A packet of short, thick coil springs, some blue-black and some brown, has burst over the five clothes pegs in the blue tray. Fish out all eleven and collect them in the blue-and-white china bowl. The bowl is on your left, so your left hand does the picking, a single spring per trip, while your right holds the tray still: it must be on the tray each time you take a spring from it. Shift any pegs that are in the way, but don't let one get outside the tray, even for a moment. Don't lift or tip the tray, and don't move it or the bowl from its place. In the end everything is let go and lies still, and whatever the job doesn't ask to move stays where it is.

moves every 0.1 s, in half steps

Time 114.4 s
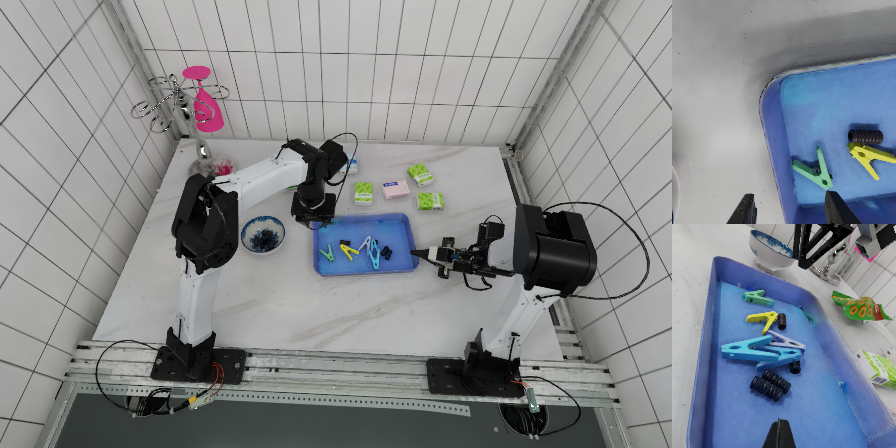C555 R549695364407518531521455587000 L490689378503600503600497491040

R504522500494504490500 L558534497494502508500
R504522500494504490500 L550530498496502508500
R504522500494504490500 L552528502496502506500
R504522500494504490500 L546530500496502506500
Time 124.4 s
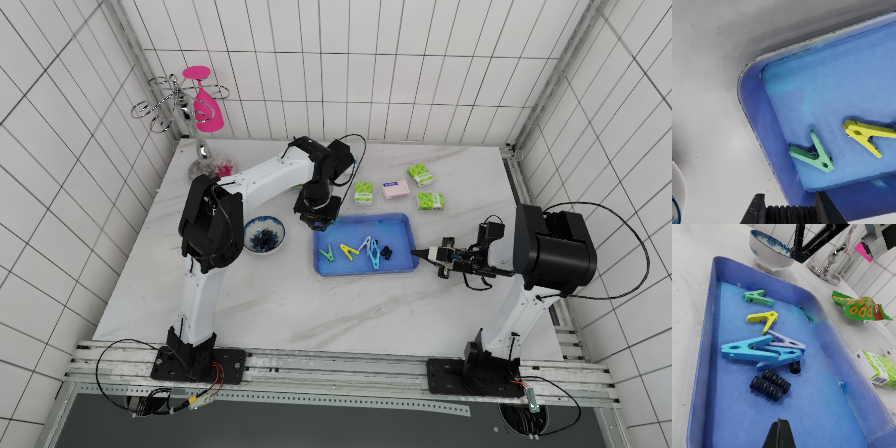C555 R549695364407518531521455587000 L488686376501600500597499475029

R504522500494504490500 L412492506508518500500
R504522500494504490500 L410492504508518500500
R504522500494504490500 L410494502508518500500
R504522500494504490500 L412498500508518500500
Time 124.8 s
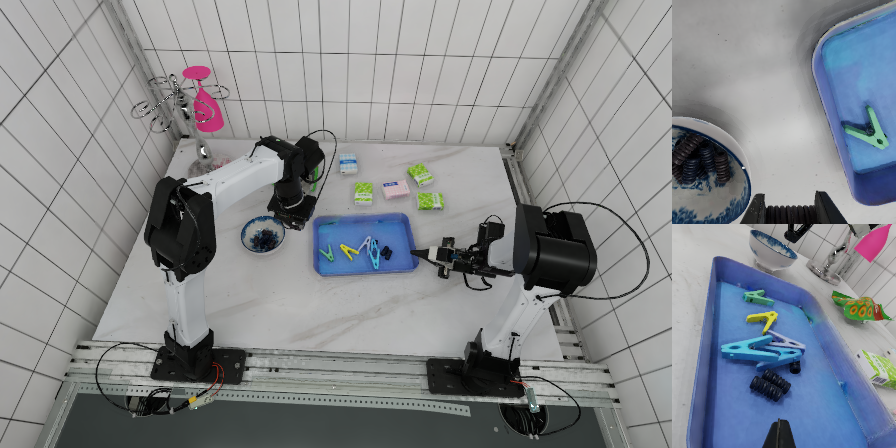C555 R549695364407518531521455587000 L474684375502600502595499469029

R504522500494504490500 L412504494508518502500
R504522500494504490500 L413506490508518502500
R504522500494504490500 L442508497506514502500
R504522500494504490500 L452522500506514502500
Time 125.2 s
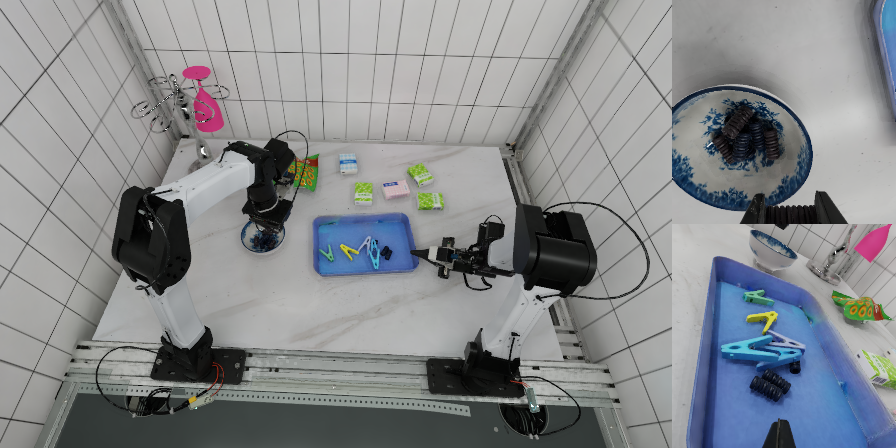C555 R549695364407518531521455587000 L462683373502600504593499464029

R504522500494504490500 L460534502506514502500
R504522500494504490500 L456546496504512502500
R504522500494504490500 L460538500504510502500
R504522500494504490500 L474524505506508500500
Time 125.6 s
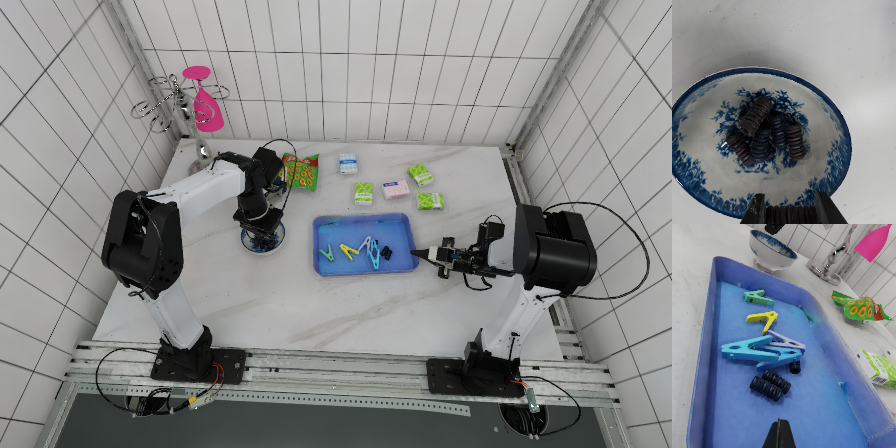C555 R549695364407518531521455587000 L455689371502600504591500459029

R504522500494504490500 L486522509508508500500
R504522500494504490500 L492524508506508500500
R504522500494504490500 L492528506506508500500
R504522500494504490500 L492528506504506500500
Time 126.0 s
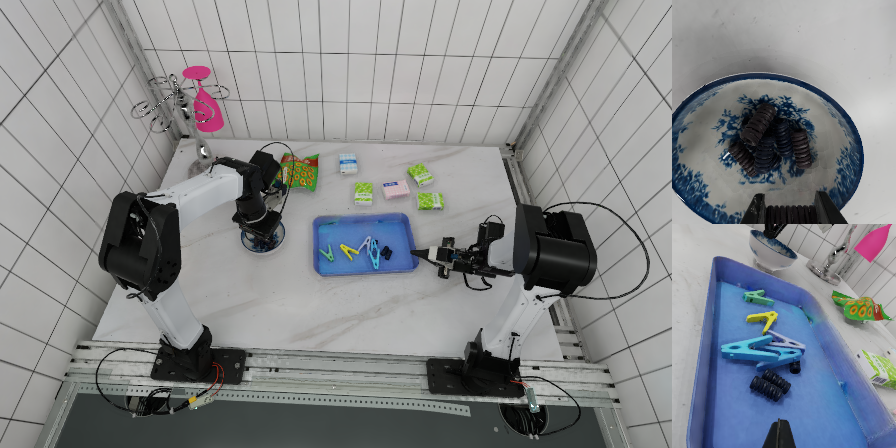C555 R549695364407518531521455587000 L454691371502600506590500456029

R504522500494504490500 L492528504504506500500
R504522500494504490500 L494526504
R504522500494504490500 L494524504
R504522500494504490500 L494518504
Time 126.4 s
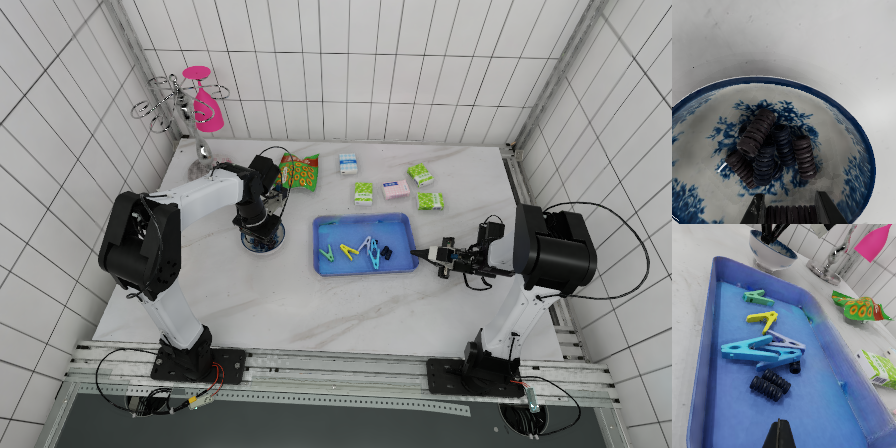C555 R549695364407518531521455587000 L454694371503600507589501454029

R504522500494504490500 L494514504
R504522500494504490500 L494512502
R504522500494504490500 L494512502
R504522500494504490500 L494510500
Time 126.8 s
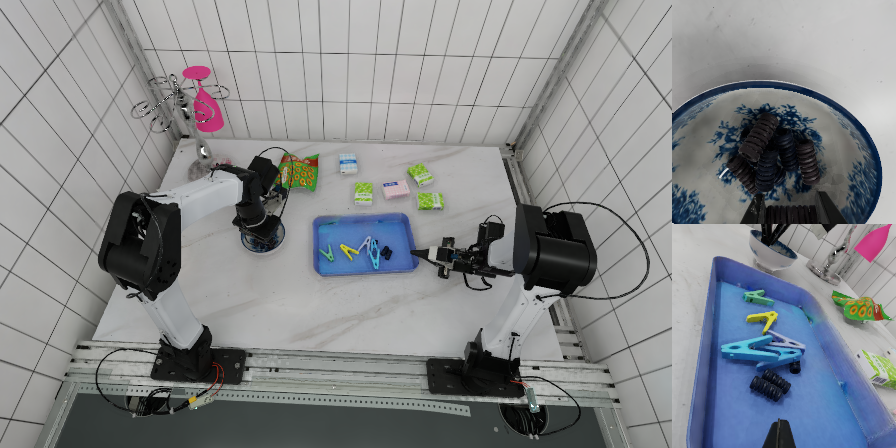C555 R549695364407518531521455587000 L454695372503600508589501454029

R504522500494504490500 L496506500
R504522500494504490500 L498506500
R504522500494504490500 L498504498
R504522500494504490500
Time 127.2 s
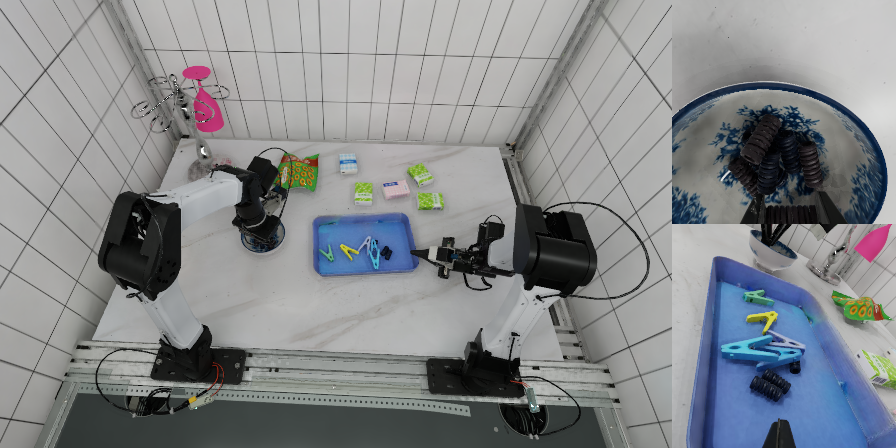C555 R549695364407518531521455587000 L454695372503600508589501454029

R504522500494504490500
R504522500494504490500
R504522500494504490500
R504522500494504490500
R504522500494504490500 L500498500500502502514
R504522500494504490500 L500496500500502502512
R504522500494504490500 L502470500498486498507
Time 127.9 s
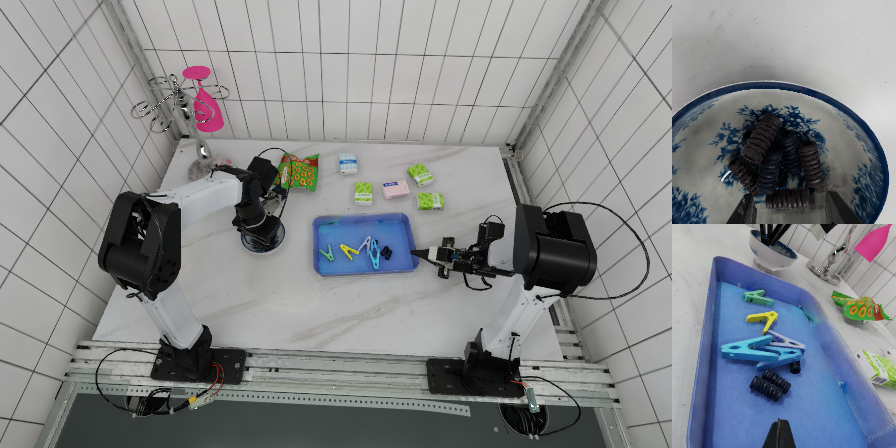C555 R549695364407518531521455587000 L453695372503600508589501453041

R504522500494504490500 L508444502498470496500
R504522500494504490500 L536426508498456492500
R504522500494504490500 L567420513500446490500
R504522500494504490500 L586446508498446490500
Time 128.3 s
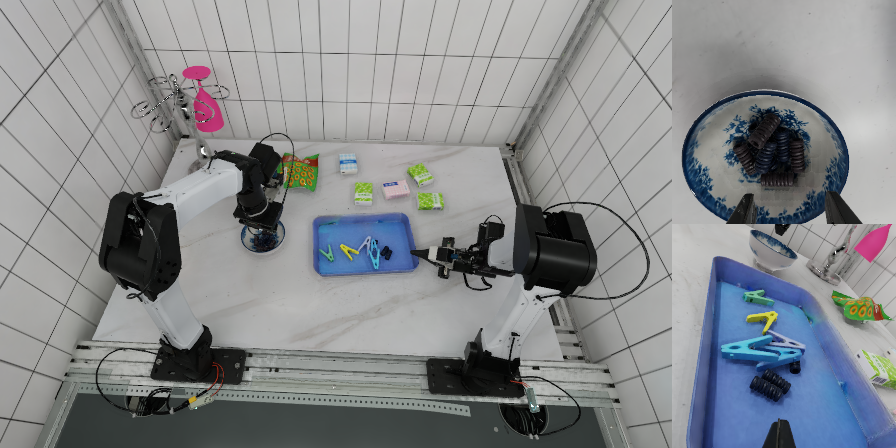C555 R549695364407518531521455587000 L459685375505599511595499470041

R504522500494504490500 L598478497492448492500
R504522500494504490500 L580506492488454495500
R504522500494504490500 L578512494488452495500
R504522500494504490500 L582508498492450492500
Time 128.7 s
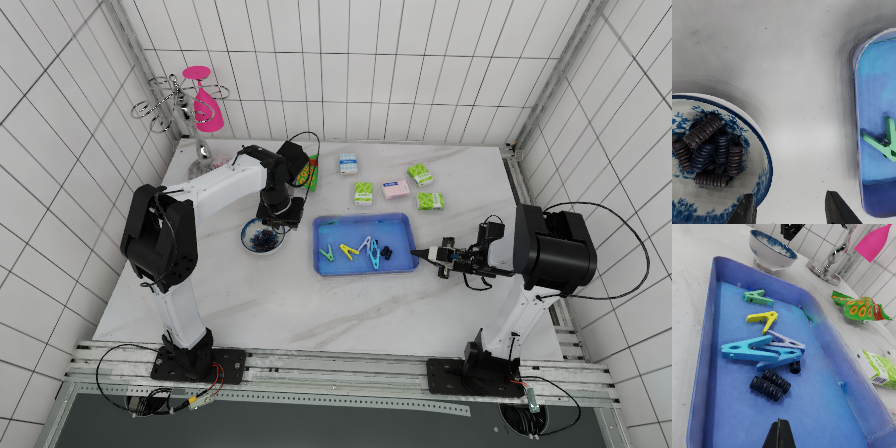C555 R549695364407518531521455587000 L471685374505600508599496489041

R504522500494504490500 L580502500496456492500
R504522500494504490500 L586506496496456492500
R504522500494504490500 L588510492494454492500
R504522500494504490500 L582510492494456492500
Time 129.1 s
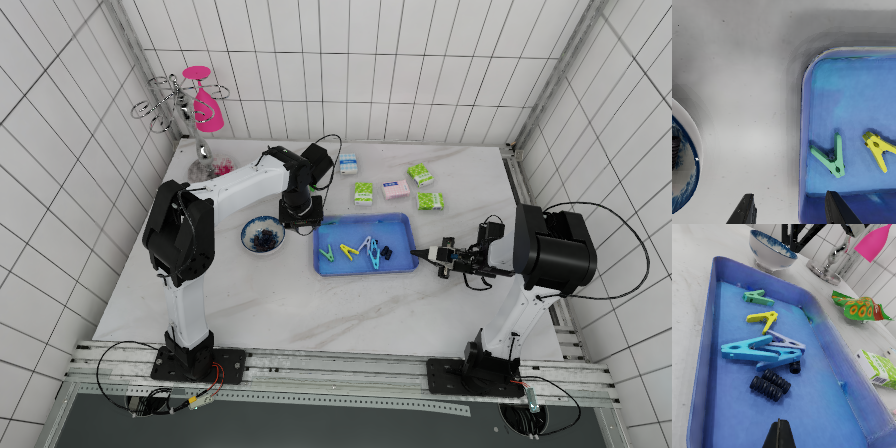C555 R549695364407518531521455587000 L484686374507599508599493508041

R504522500494504490500 L586514488494456492500
R504522500494504490500 L587516486494454492500
R504522500494504490500 L582514488494458494500
R504522500494504490500 L586516488494456492500
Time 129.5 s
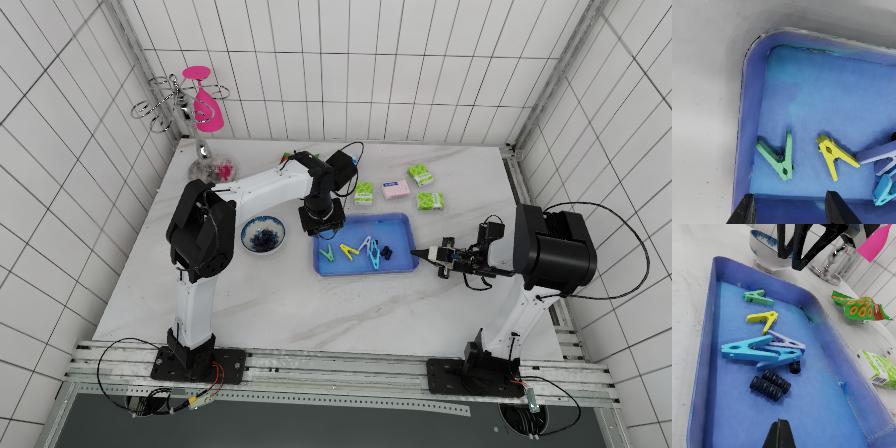C555 R549695364407518531521455587000 L496689372508599507596490526041

R504522500494504490500 L587516486494454492500
R504522500494504490500 L579514486494456494500
R504522500494504490500 L583516482494456494500
R504522500494504490500 L585518480492454494500
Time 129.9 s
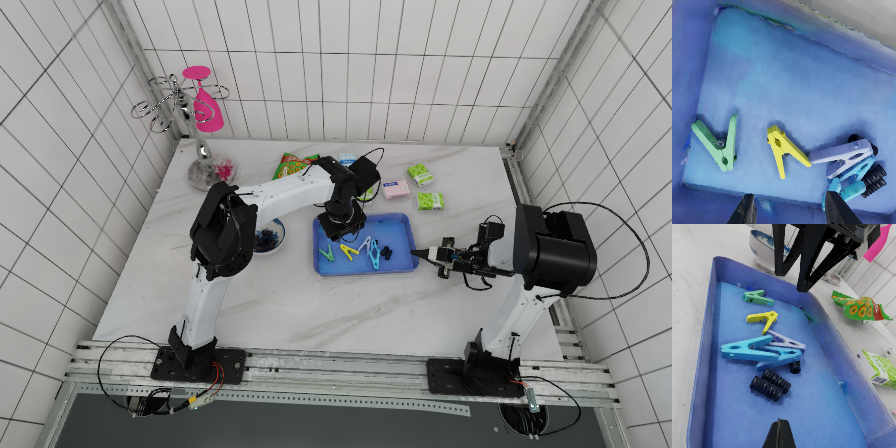C555 R549695364407518531521455587000 L509691371510599508589487543041

R504522500494504490500 L575518480492458496500
R504522500494504490500 L579520480490458496500
R504522500494504490500 L577522476490456498500
R504522500494504490500 L571522479490458498500
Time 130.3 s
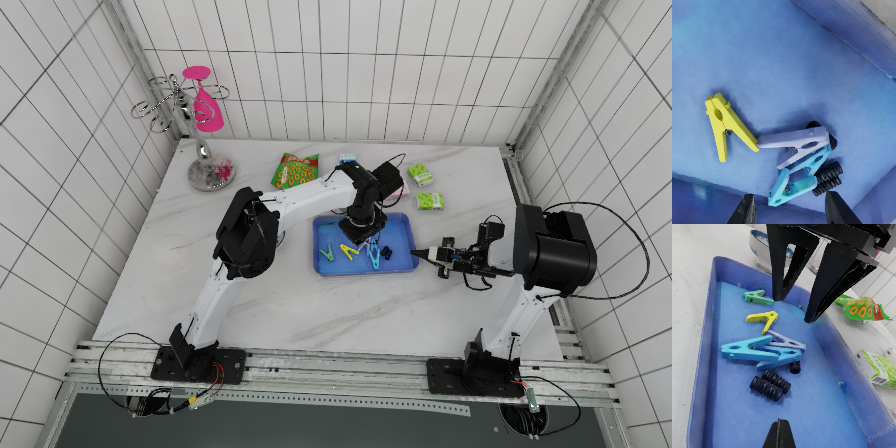C555 R549695364407518531521455587000 L522693370513599508579485559041

R504522500494504490500 L561522475490460498500
R504522500494504490500 L549520476488462501500
R504522500494504490500 L541518478490466500500
R504522500494504490500 L535516480490470500500
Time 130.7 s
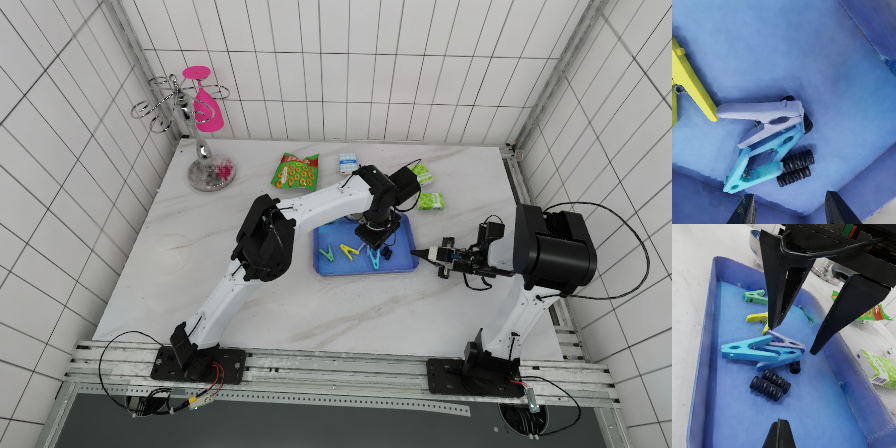C555 R549695364407518531521455587000 L530695369514599508568484571041

R504522500494504490500 L523516479490478502500
R504522500494504490500 L519516479490478502500
R504522500494504490500 L519516479490478502500
R504522500494504490500 L519516479490478502500
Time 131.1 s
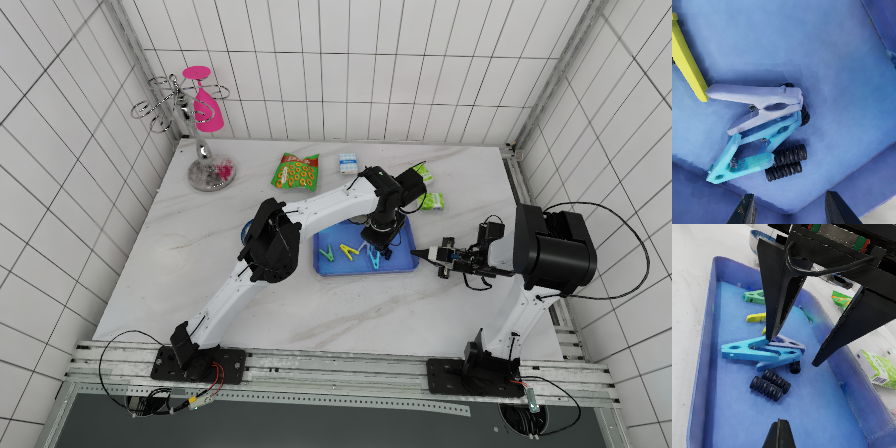C555 R549695364407518531521455587000 L533695369514599508561485578041

R504522500494504490500 L523516477492480500500
R504522500494504490500 L521518477490480502500
R504522500494504490500 L517516477490482502500
R504522500494504490500 L513516481492486502500
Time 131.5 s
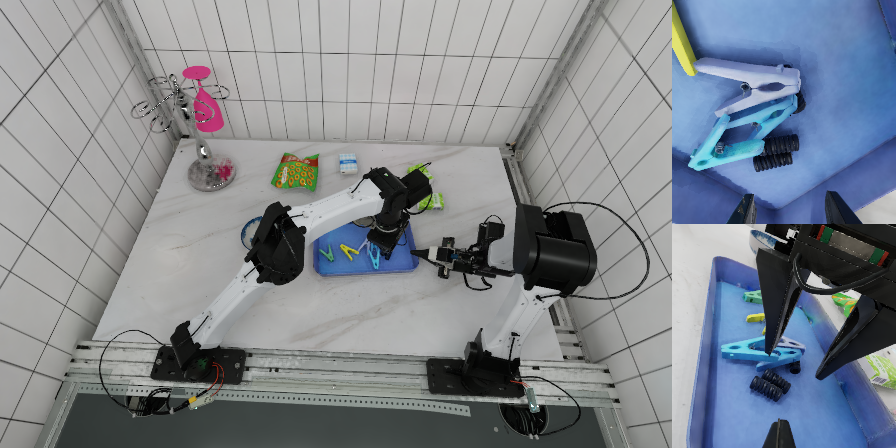C555 R549695364407518531521455587000 L536696369515599508554485583041

R504522500494504490500 L505518478492492504500
R504522500494504490500 L501516478492496504500
R504522500494504490500 L503516480494498504500
R504522500494504490500 L503514480494498504500
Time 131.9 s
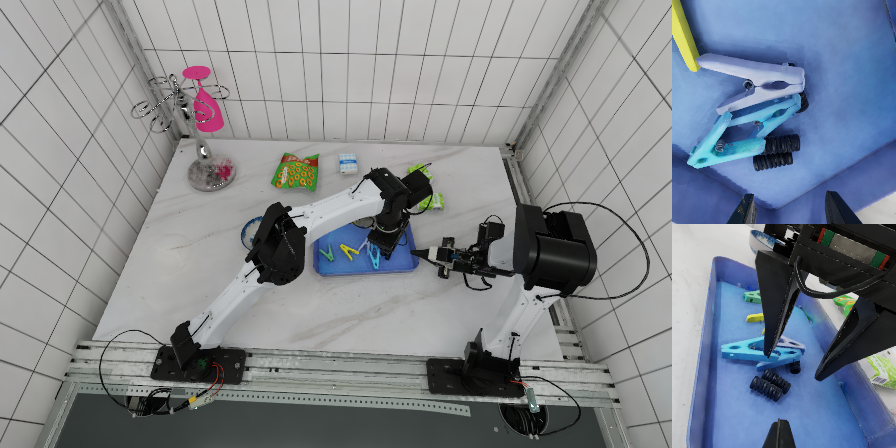C555 R549695364407518531521455587000 L536696369515599508552485584041

R504522500494504490500 L503516480494498504500
R504522500494504490500 L501514482494498504500
R504522500494504490500 L501512488
R504522500494504490500 L500504496
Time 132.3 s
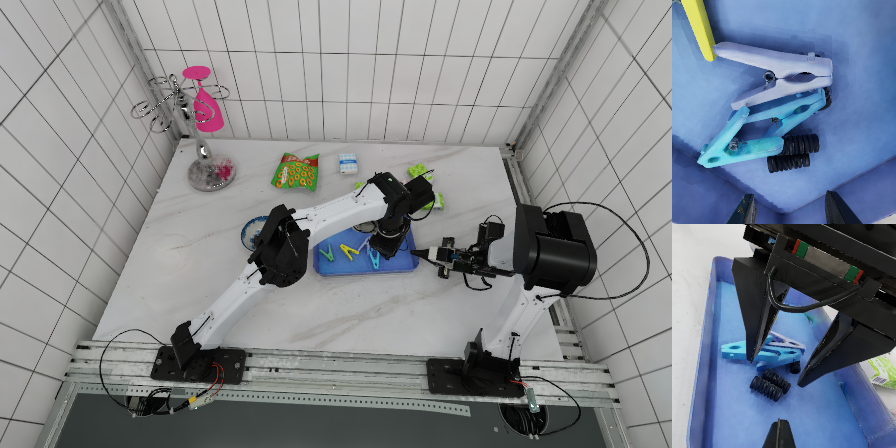C555 R549695364407518531521455587000 L537698366513599505551489585041

R504522500494504490500
R504522500494504490500 L502494504
R504522500494504490500 L500494504
R504522500494504490500
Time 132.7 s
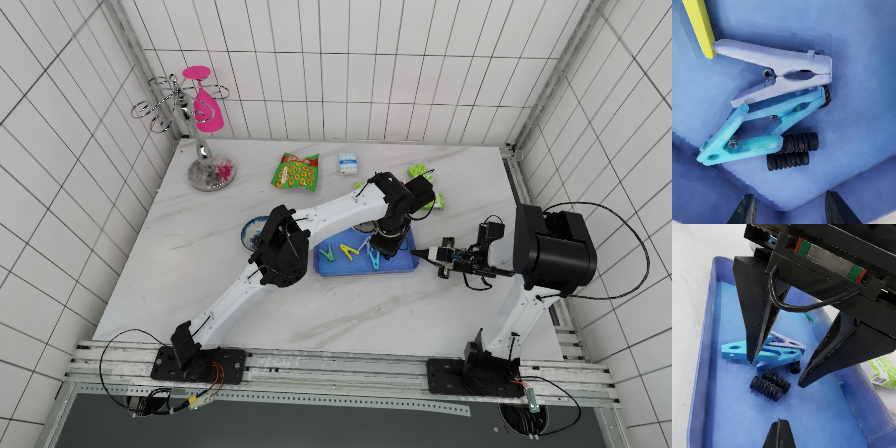C555 R549695364407518531521455587000 L537698366513599505551489585041

R504522500494504490500
R504522500494504490500
R504522500494504490500 L500512502
R504522500494504490500 L502522502500500498500
R504522500494504490500 L502522502
R504522500494504490500 L502524502
R504522500494504490500 L508516504
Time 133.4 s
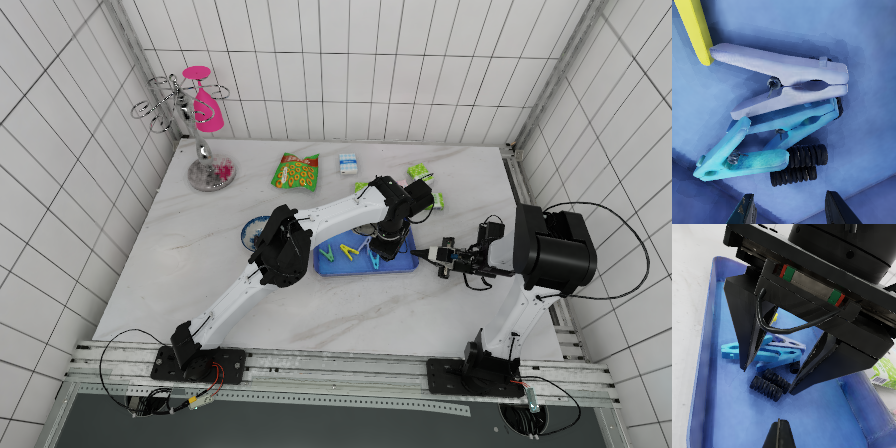C555 R549695364407518531521455587000 L537701366513599505551490585041

R504522500494504490500 L508518504
R504522500494504490500 L506516504
R504522500494504490500 L504520504
R504522500494504490500 L502524502
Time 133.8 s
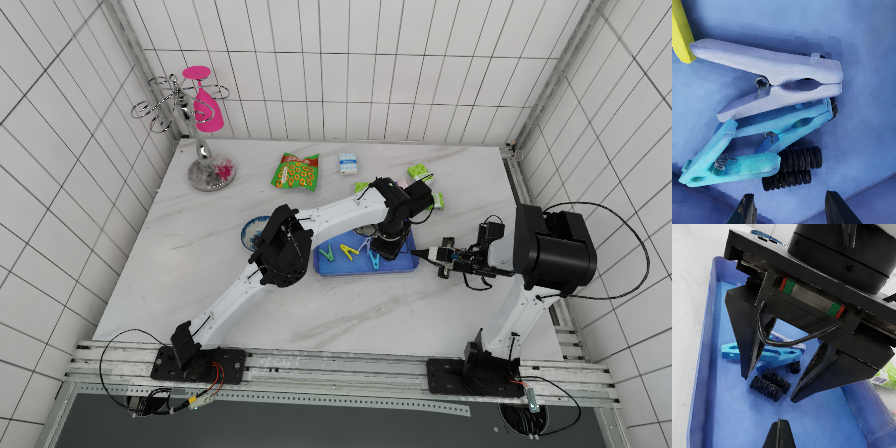C555 R549695364407518531521455587000 L538702366514599505551488585041

R504522500494504490500 L500528500
R504522500494504490500 L500524500
R504522500494504490500 L500518500
R504522500494504490500 L500514500
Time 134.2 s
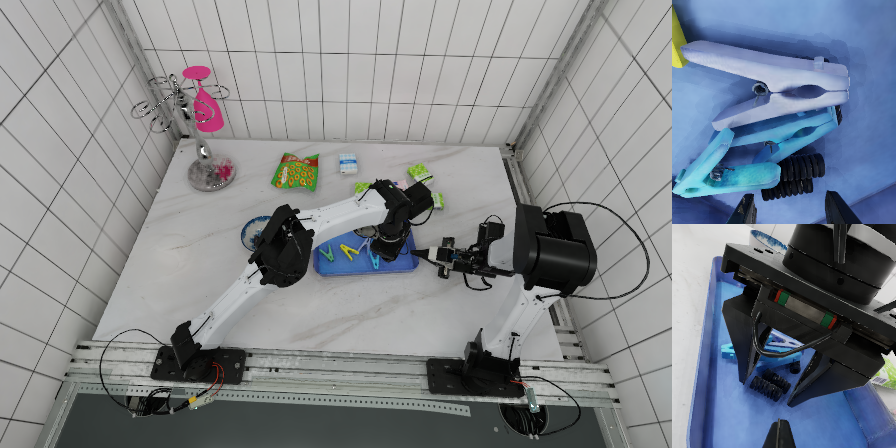C555 R549695364407518531521455587000 L538703366514599506551488585041

R504522500494504490500 L500516500
R504522500494504490500 L498516500
R504522500494504490500 L498514498
R504522500494504490500 L498512498
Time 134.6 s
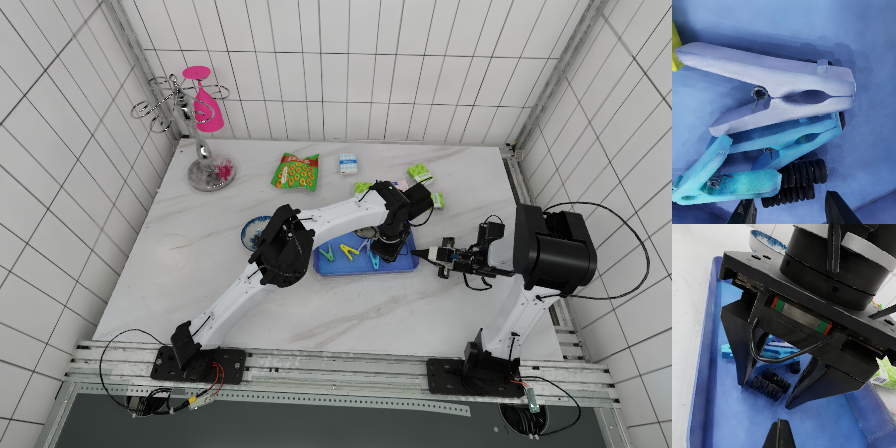C555 R549695364407518531521455587000 L538705366514599505551488585041

R504522500494504490500 L498508498
R504522500494504490500 L500502500
R504522500494504490500
R504522500494504490500
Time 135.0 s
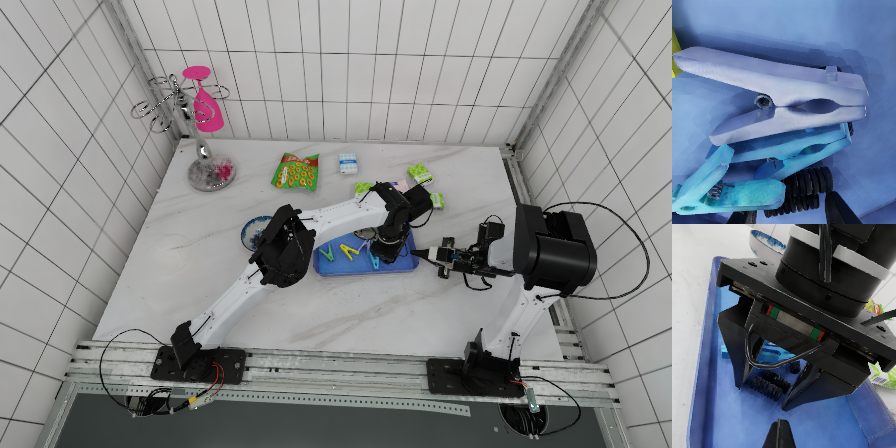C555 R549695364407518531521455587000 L538706366514599505551488585041

R504522500494504490500
R504522500494504490500
R504522500494504490500 L500498500500500498495
R504522500494504490500 L500498500500500498495
R504522500494504490500 L500498500502500498495
R504522500494504490500 L500496502502500498495
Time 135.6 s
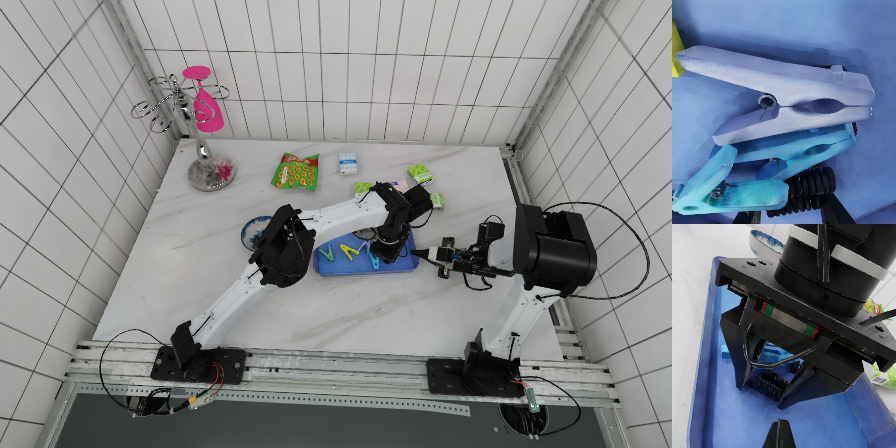C555 R549695364407518531521455587000 L538706366514599504551489585035

R504522500494504490500 L500498502502500500495
R504522500494504490500 L502496504502500500495
R504522500494504490500 L502496504502500500495
R504522500494504490500 L500496504502500500495
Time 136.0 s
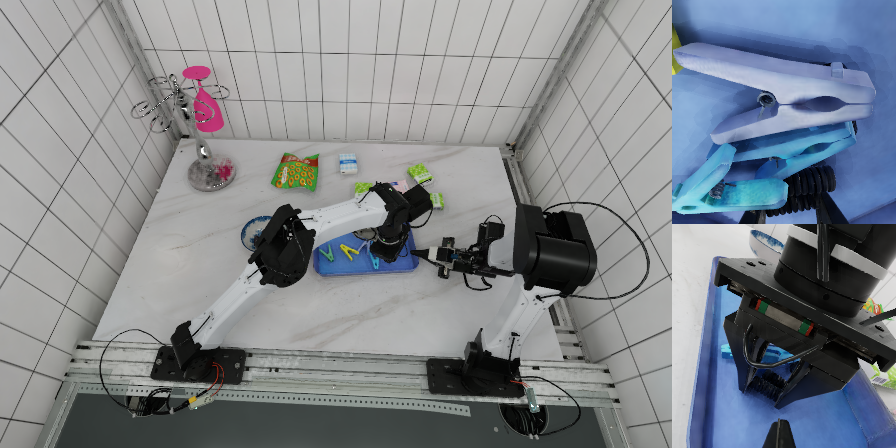C555 R549695364407518531521455587000 L538706366515599505551488585030

R504522500494504490500 L500498504502500500495
R504522500494504490500 L498498502502500500495
R504522500494504490500 L496484500502500502508
R504522500494504490500 L494472498
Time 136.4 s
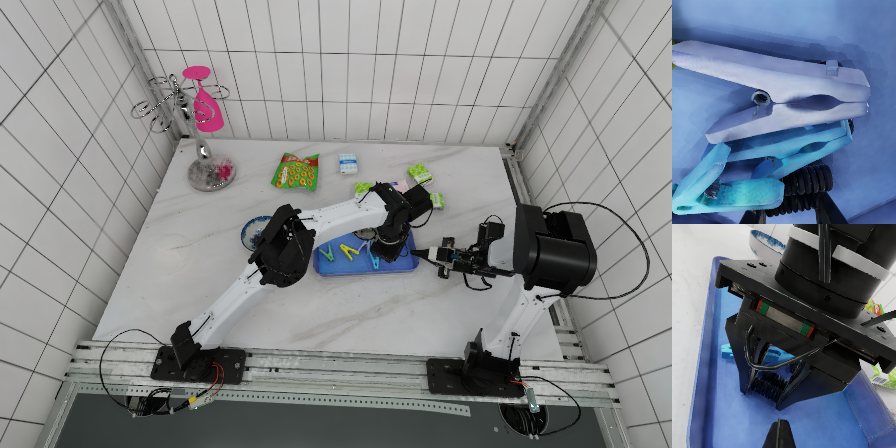C555 R549695364407518531521455587000 L538706366515599505551488585030

R504522500494504490500 L492460498
R504522500494504490500 L492446500
R504522500494504490500 L496452500
R504522500494504490500 L496462500
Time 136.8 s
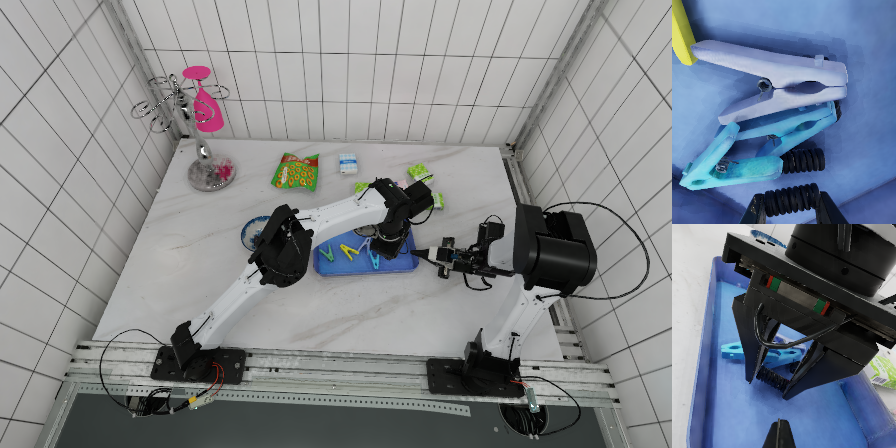C555 R549695364407518531521455587000 L538702366514599505551488585030

R504522500494504490500 L494474498
R504522500494504490500 L496476500
R504522500494504490500 L498474500
R504522500494504490500 L500474500
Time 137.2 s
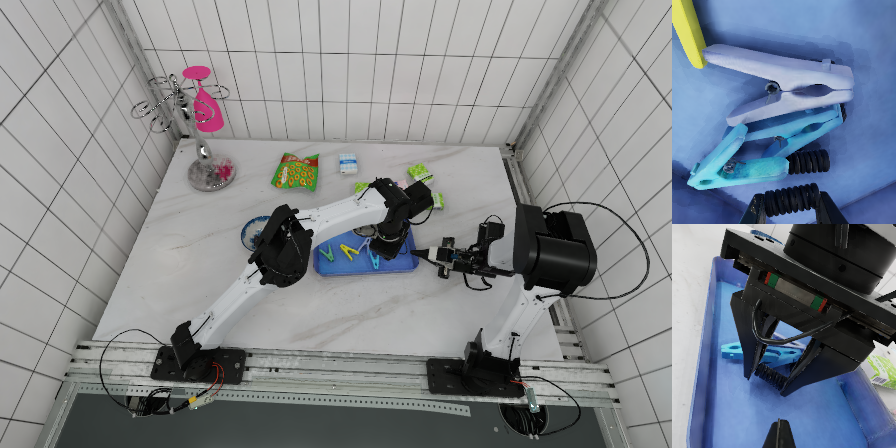C555 R549695364407518531521455587000 L537702366513599504551490585030

R504522500494504490500 L500476502
R504522500494504490500 L502476504
R504522500494504490500 L504478504
R504522500494504490500 L504480502
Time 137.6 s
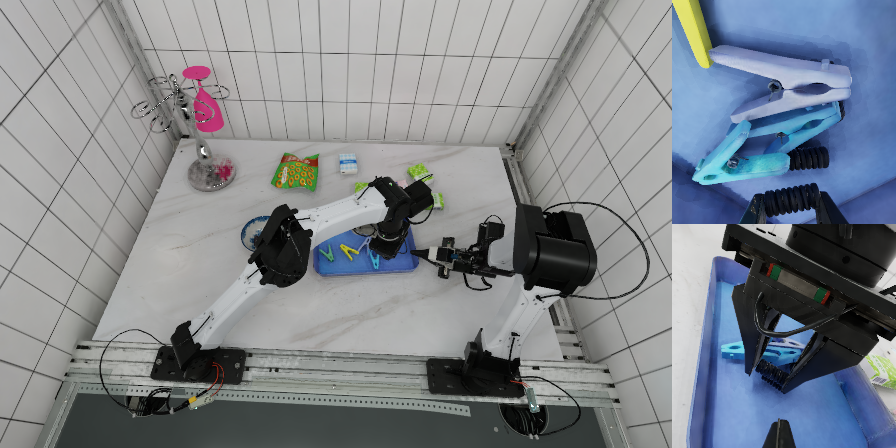C555 R549695364407518531521455587000 L537701366513599505551489585030

R504522500494504490500 L502484502
R504522500494504490500 L502490502
R504522500494504490500
R504522500494504490500 L500506500
